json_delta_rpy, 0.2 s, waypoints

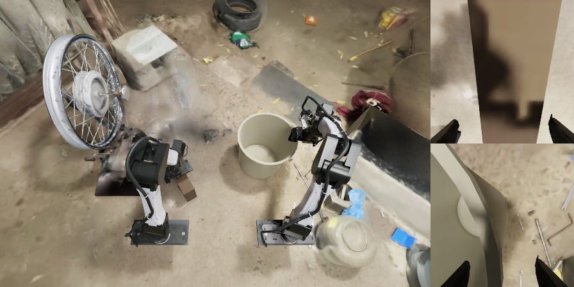R 416 -351 279, 25 19 -95, 1 -98 -19, 65. L 285 222 160, 9 7 -99, 52 -85 -2, 92. Camera -98 26 1213, 47 1 -88, 0 -100 -1

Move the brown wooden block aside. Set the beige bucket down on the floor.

{"right": {"position": {"x": 3.9, "y": 7.1, "z": -18.8}, "rotation": {"roll": 0.0, "pitch": 1.0, "yaw": -1.0}, "grip": 0.59}, "left": {"position": {"x": 11.2, "y": 2.6, "z": -18.5}, "rotation": {"roll": 0.0, "pitch": -0.6, "yaw": 0.5}}}
